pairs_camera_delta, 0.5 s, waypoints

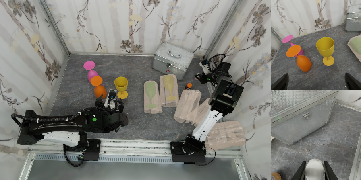R 447 -102 1081, -34 -21 92, 90 -36 25, 29. L -126 46 797, 3 -61 79, 96 23 14, 94. Camera 951, 1 -53 -85

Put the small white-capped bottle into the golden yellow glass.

R: position x=-3 y=-3 z=-16 rotation rx=+0.6 ry=-1.4 rz=-0.8 grip=-13 | L: position x=+0 y=+0 z=+0 grip=-1
